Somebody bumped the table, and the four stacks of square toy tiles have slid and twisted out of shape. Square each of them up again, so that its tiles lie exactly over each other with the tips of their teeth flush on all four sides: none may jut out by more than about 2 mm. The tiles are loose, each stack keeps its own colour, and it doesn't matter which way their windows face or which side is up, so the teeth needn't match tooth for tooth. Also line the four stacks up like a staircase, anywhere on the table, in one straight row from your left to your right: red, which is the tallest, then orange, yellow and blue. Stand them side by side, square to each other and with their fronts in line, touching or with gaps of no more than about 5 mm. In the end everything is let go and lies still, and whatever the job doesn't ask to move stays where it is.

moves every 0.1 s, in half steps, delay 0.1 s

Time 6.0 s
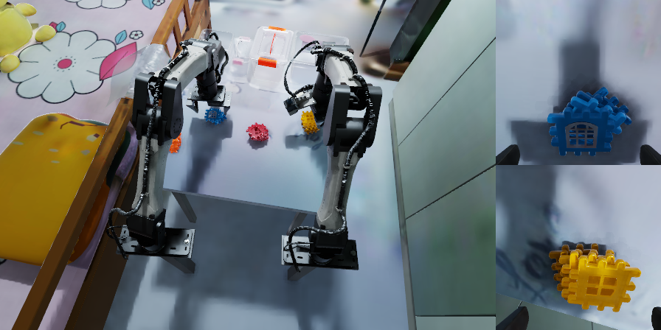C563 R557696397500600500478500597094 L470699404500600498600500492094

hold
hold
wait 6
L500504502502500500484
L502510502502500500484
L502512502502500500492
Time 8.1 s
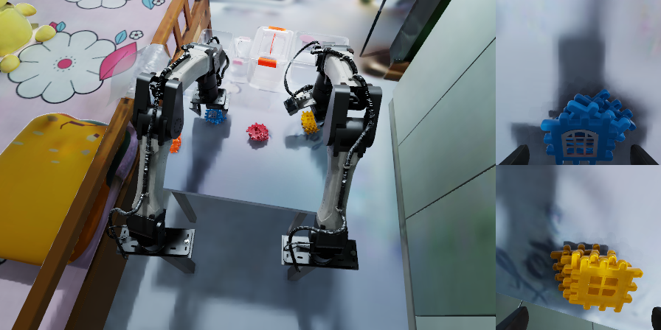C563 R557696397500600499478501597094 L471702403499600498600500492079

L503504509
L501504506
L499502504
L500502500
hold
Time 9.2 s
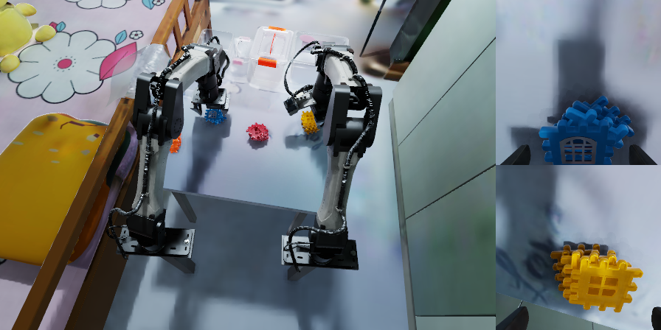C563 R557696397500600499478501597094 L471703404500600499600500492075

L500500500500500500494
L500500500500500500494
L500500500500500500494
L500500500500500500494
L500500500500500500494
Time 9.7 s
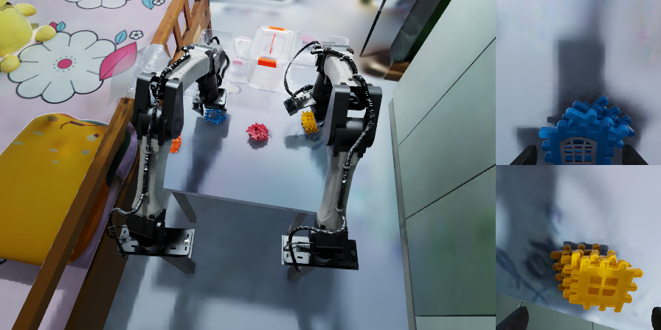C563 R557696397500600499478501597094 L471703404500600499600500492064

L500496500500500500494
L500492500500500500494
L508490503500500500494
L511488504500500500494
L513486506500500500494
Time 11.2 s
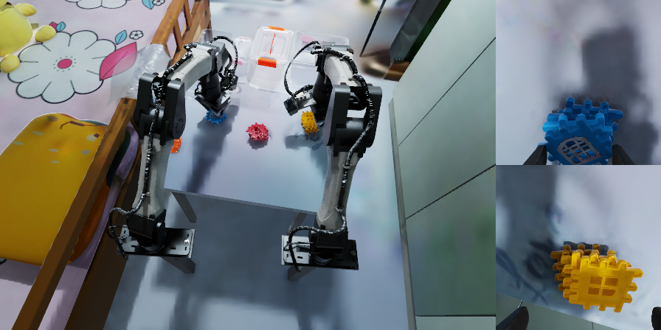C563 R557696397500600499478501597094 L473702405500600500577500436069

L498496498498508502525
L498490498498506502506
L498490498
L498490498
L500490498
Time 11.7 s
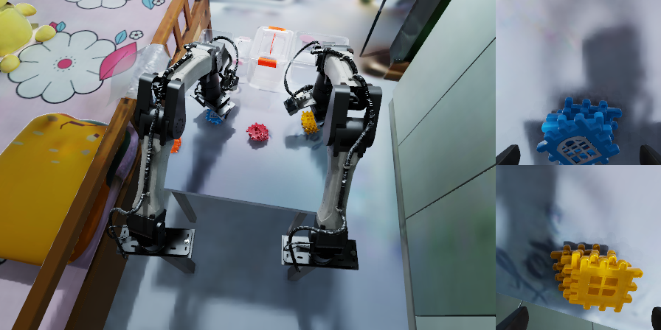C563 R557696397500600499478501597094 L473702405500600500575500434093

L500490498
L500494498
L499498496
hold
hold
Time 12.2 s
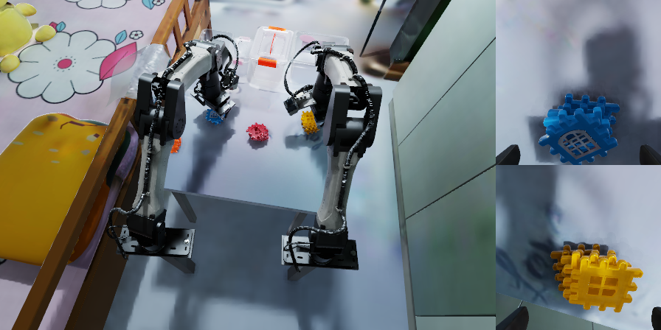C563 R557696397500600499478501597094 L473700404500600499575500433093

hold
hold
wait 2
L500500502500464500500
L502500502500428500500
L500500502500396500500
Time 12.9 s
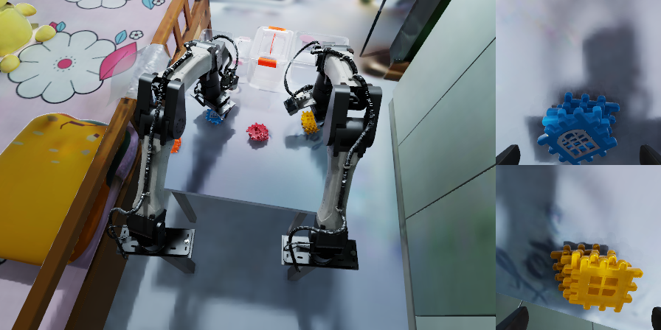C563 R557696397500600499478501597094 L473700405500600499581500441093

L500500500500378500500
L498506498500406500485
L496512497500438500485
L494516497500464500491
L494518497500478500500
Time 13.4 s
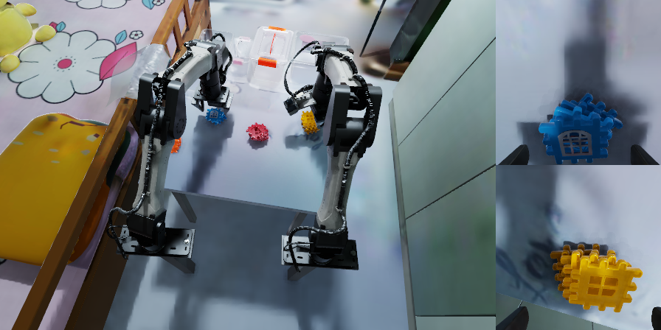C563 R557696397500600499478500597094 L473700405500600499599500484079

L494518497500484500500
L496516499500488498500
L496514501502490498500
L496512501502492498500
L496512501502492498500
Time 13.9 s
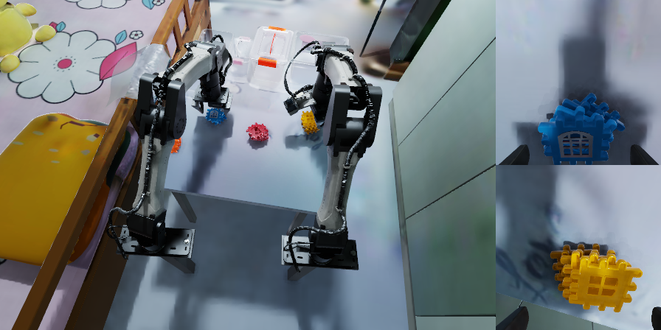C563 R557696397500600500478500597094 L473702404499600498599500486079

L495508503502492498500
L497504504502492498500
L499498504504494499500
L502498502
L500494502
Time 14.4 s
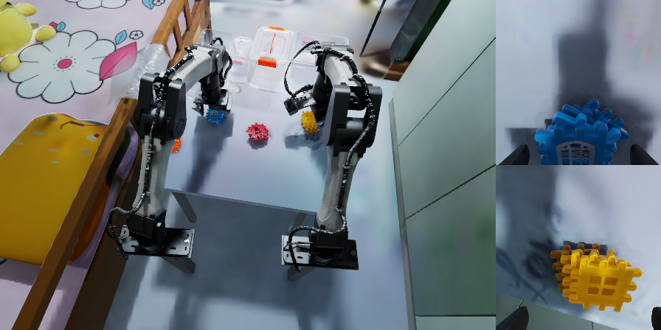C563 R557696397500600500478500597094 L473704403499600498599500490079

L501488504
L501488504
L502488502
L500486502
L500486500
L500486500
L500486500
L500488500
L500490500
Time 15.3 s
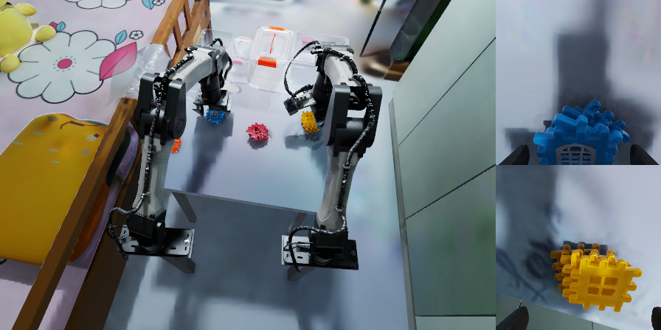C563 R557696397500600500478500597094 L473704404500600498600500490079

L500490500
L500492500
L500496498
L498500498
hold
hold
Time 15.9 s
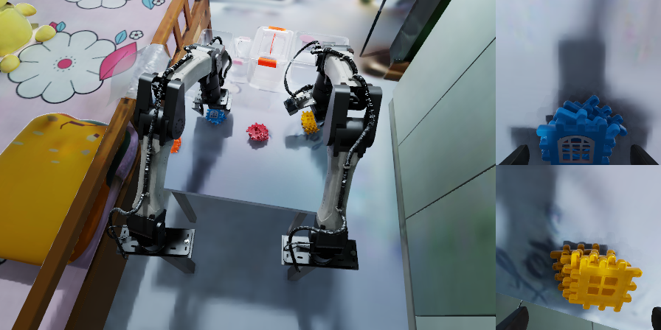C563 R557696397500600500478500597094 L473703403500600499600500490079

hold
hold
L500502500
L500504500
L500504500
L500504500
hold
L500502500
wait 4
L500500500498502500495
L500500500498504500495
L500500500498502500494
L502500500498502500494
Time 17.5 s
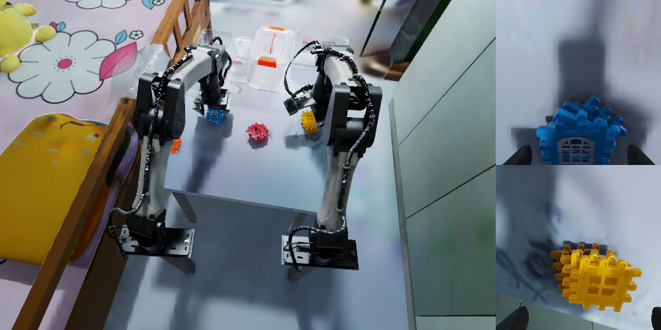C563 R557696397500600500478500597094 L473703404500600499600500490072

L500500500498502500494
L500500500498502500494
L500502500498500500494
L498504498498500502494
L499502496498500502494
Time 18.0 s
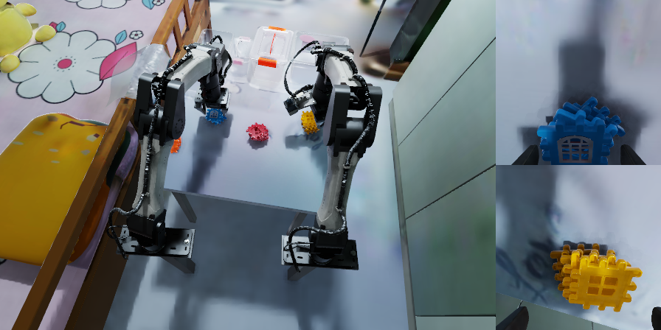C563 R557696397500600500478500597094 L473702404500600500599500490061

L497498495498500502494
L504496499498500502494
L508494503498500500494
L508498503498530500494
L503508496496560501494
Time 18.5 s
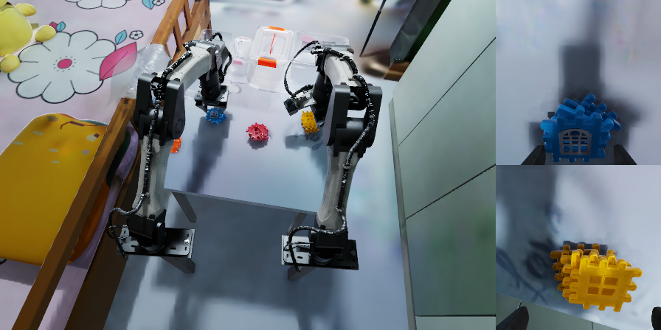C563 R557696397500600500478500597094 L473699406501600502599500484050

L499516492495586503494
L499518492495598503500
L499520494495574503500
L499524494495546503500
L499524494495524503506
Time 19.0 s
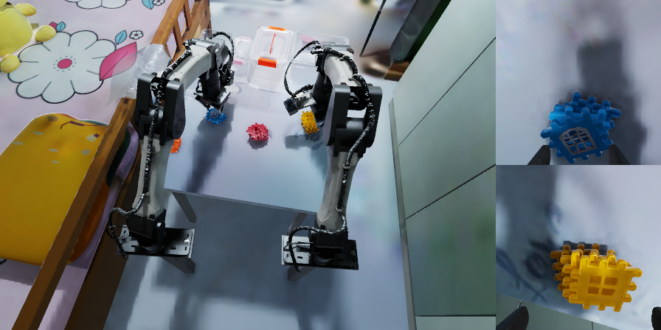C563 R557696397500600500478500597094 L473699405500600501583500444047

L499524496496514501506
L499522496496510501540
L499520496496508501540
L501514494496506501525
L501508494496504501506
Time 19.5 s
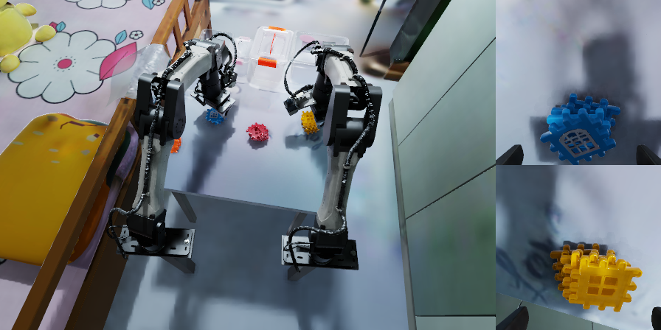C563 R557696397500600500478500597094 L473700405500600500580500440092

L499506496
L499504496
L500504498
L500504498
L500504498
L500504498
L500506498
L500504500
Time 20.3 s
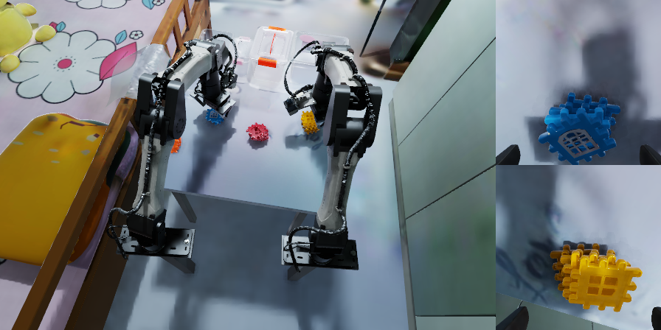C563 R557696397500600500478500597094 L473700405500600499579500439093

hold
hold
hold
hold
L500500500502468500500
L500500500502436500500
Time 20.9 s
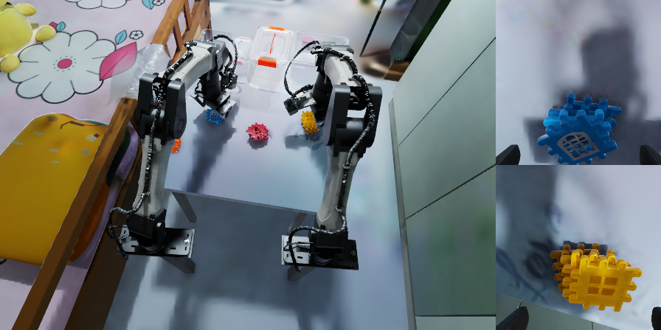C563 R557696397500600500478500597094 L473701405500600499582500443093

L500500500500408500500
L500500500500392500500
L498504500500416500485
L496510497502444500485
L496510497502470500491
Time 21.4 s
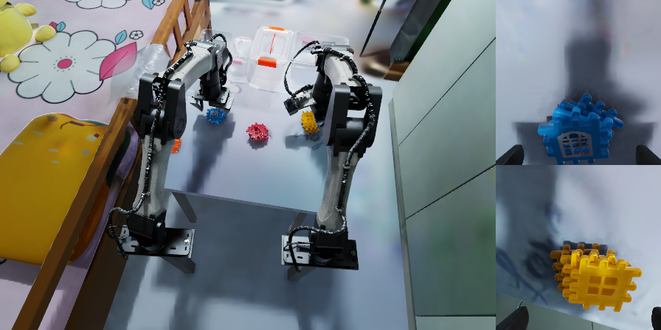C563 R557696397500600500478500597094 L473701404499600498599500483079

L496514497500482500500
L496512501502488500500
L498510502504490499500
L498510502504492499500
L500510502504492499500
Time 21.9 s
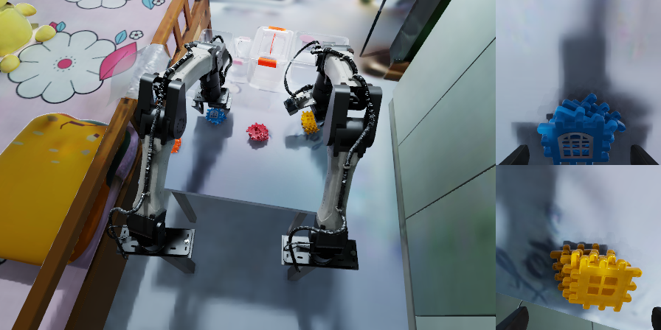C563 R557696397500600500478500597094 L472702403499600497599501486079

L501502506504494499500
L501502506504494499500
L501502506504494499500
L501502504504494499500
hold
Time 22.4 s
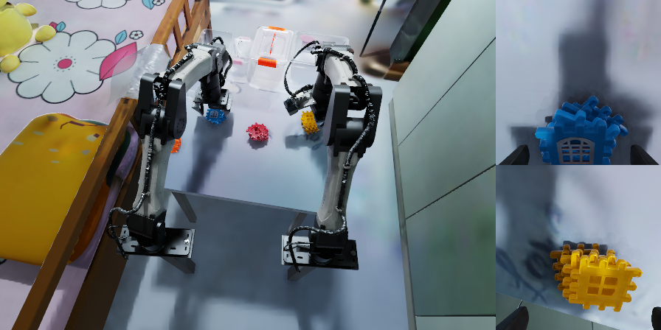C563 R557696397500600500478500597094 L473703404499600498599500488079

L500496502
L501490504
L502490502
L500490502
L500490502
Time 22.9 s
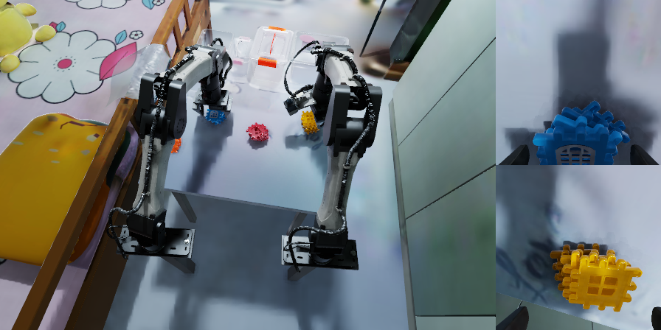C563 R557696397500600500478500597094 L473704404499600498599500490079

L500488500
L500488500
L500488500
L500490500
L500494500
L500500498
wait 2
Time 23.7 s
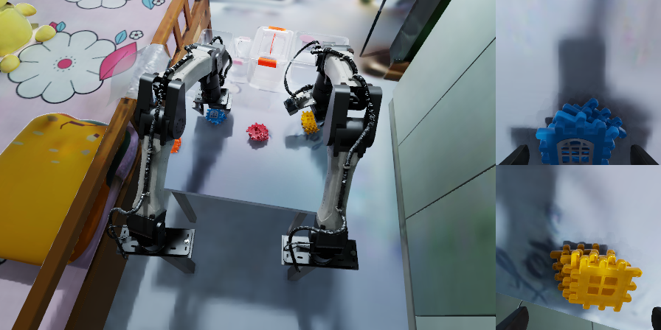C563 R557696397500600500478500597094 L473703404500600499599500490079

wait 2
L500502498500502500495
L500502500500504500495
L500502500500502500494
L500500502500500500494
L502500502500500500494
L500500502500500500494
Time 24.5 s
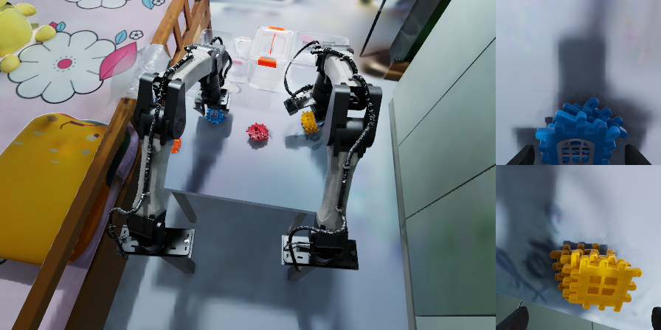C563 R557696397500600500478500597094 L473703404500600499599500490067

L500500502500500500494
L500500502500500500494
L502496502500500500494
L502492502500500500494
L505488505500500500494
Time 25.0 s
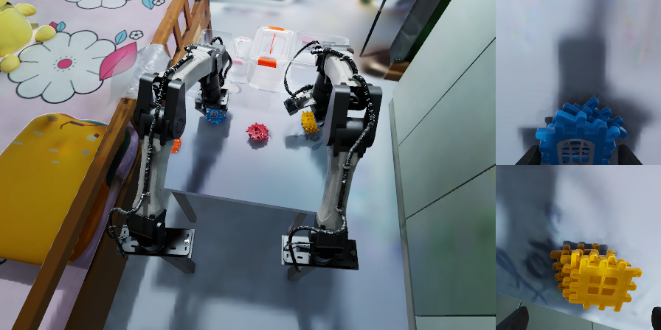C563 R557696397500600500478500597094 L473703404500600499599500490058

L509486506500500500494
L507488505500530500494
L502496498498560502494
L499504494495586503494
L499504494495598503500
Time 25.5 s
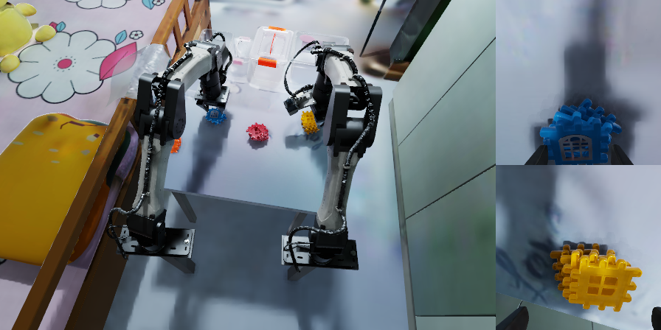C563 R557696397500600500478500597094 L473701406500600501596500471047

L499508494495576503500
L501512496495550503500
L501512496495528503506
L501512496495518503506
L501512496495512503540
